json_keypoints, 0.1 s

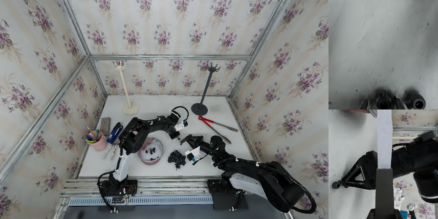R 240 -97 126, 59 77 -24, 17 18 97, 17. L 333 -39 16, 16 -38 -91, -92 -40 1, 27. Camera -159 62 874, 65 -1 -76, -1 -100 1
{"right": {"points": [168.8, -189.0, 155.7, 236.7, -100.2, 108.3, 243.0, -93.5, 144.6]}, "left": {"points": [313.6, 6.8, 125.5, 311.3, -48.6, 16.5, 354.5, -29.8, 16.2]}}

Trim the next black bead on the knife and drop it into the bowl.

{"right": {"points": [168.6, -189.1, 155.5, 238.0, -98.7, 116.5, 241.4, -95.2, 135.9]}, "left": {"points": [313.5, 6.8, 125.4, 319.2, -45.2, 16.4, 346.6, -33.2, 16.2]}}
